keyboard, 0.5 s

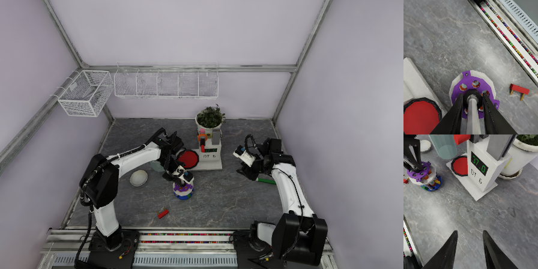R 184 715 402, -53 76 38, 58 -1 82, 43. L -90 781 361, 42 86 -30, -59 1 -81, 31. Camera 886, 0 77 64, 100 0 0

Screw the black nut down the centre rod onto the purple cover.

R> x1 L> x31
